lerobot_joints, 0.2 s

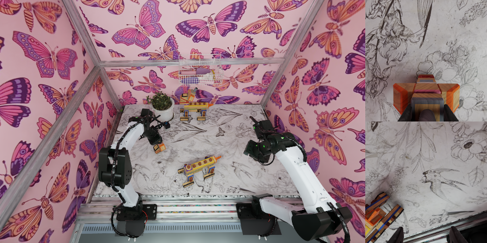R joints 10 65 71 -80 0 40, 214 -266 207, 25 5 -97, -48 -86 -17, 48. L joints -8 100 80 -57 17 51, 361 207 119, 17 -33 -93, -87 -49 1, 30. Camera -121 59 908, 62 1 -79, -1 -100 -2
{"right_j1.pos": 10.3, "right_j2.pos": 65.4, "right_j3.pos": 70.9, "right_j4.pos": -79.5, "right_j5.pos": -0.2, "right_j6.pos": 40.1, "right_grip.pos": 53, "left_j1.pos": -7.8, "left_j2.pos": 100.2, "left_j3.pos": 80.1, "left_j4.pos": -56.8, "left_j5.pos": 17.2, "left_j6.pos": 51.2, "left_grip.pos": 33}

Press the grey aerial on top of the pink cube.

{"right_j1.pos": 10.3, "right_j2.pos": 65.4, "right_j3.pos": 70.9, "right_j4.pos": -79.5, "right_j5.pos": -0.2, "right_j6.pos": 40.1, "right_grip.pos": 54, "left_j1.pos": -7.7, "left_j2.pos": 102.5, "left_j3.pos": 77.3, "left_j4.pos": -58.1, "left_j5.pos": 15.2, "left_j6.pos": 51.5, "left_grip.pos": 0}
